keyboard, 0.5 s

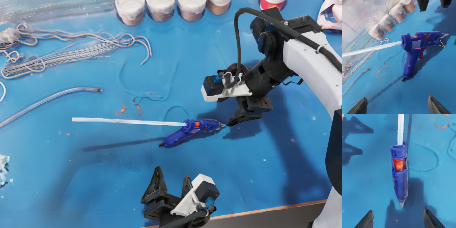R 104 802 320, -54 81 -24, -27 10 96, 56. L -13 809 177, -1 29 96, 79 59 -17, 68. Camera 904, -2 93 36, 100 2 0

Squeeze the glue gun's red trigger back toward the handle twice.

-
